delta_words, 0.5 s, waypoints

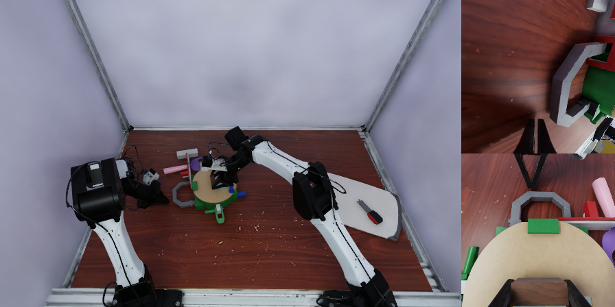R -76 788 551, -70 70 -14, -19 0 98, 46. L -261 845 501, 60 79 10, 77 -61 17, 5. Camera 862, -1 75 66, 100 2 0

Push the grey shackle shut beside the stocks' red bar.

R right 0 tipaway 0 close 46 L left 8 tipaway 5 cw 1 tipright 22 close 1
